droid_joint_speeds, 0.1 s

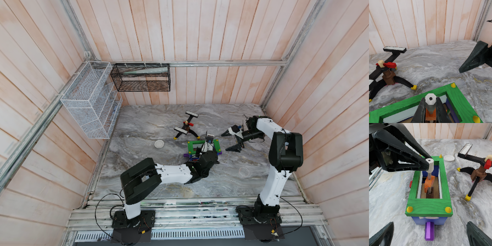R joints -4 115 84 -76 -65 -109, 339 -177 139, -6 91 -41, 100 7 0, 92. L joints -64 105 59 28 -46 -13, 321 -76 165, 93 -27 -23, -28 -96 -2, 13. Camera -117 59 880, 63 -1 -78, -2 -100 0

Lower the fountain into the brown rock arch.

[0.00, 0.00, 0.00, 0.00, 0.00, 0.00, 0.00, 0.00, 0.06, -0.04, 0.10, 0.00, 0.00, 1.00]
